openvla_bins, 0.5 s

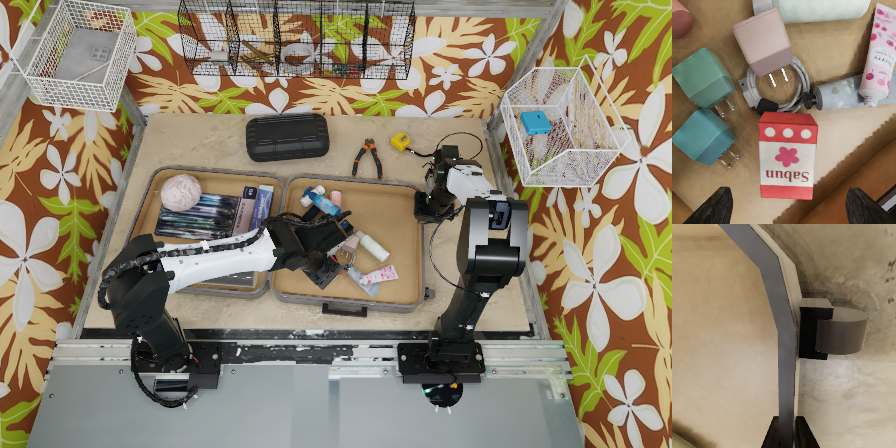R 234 -12 1041, -17 41 90, 98 16 11, 9. L -29 97 918, 26 22 94, 67 66 -34, 69. Camera 958, 2 -47 -88

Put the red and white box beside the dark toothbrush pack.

128 128 128 128 128 128 13 127 139 149 122 132 130 196
